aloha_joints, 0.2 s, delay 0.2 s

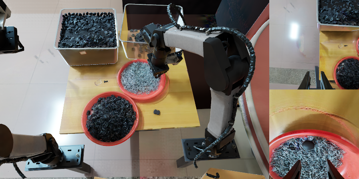R joints 28 115 85 -56 0 102, 346 -118 55, 7 3 -100, -96 -27 -7, 44. L joints 14 77 98 -83 7 10, 277 347 314, 48 -1 -88, 2 -100 2, 20. Camera -121 5 714, 50 -3 -87, -6 -100 0
[0.239, 1.345, 1.702, -1.447, 0.122, 0.182, 0.21, 0.489, 2.009, 1.482, -0.972, 0.002, 1.783, 0.47]

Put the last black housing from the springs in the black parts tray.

[0.239, 1.345, 1.702, -1.447, 0.122, 0.182, 0.22, 0.481, 2.022, 1.467, -0.928, 0.015, 1.801, 0.48]
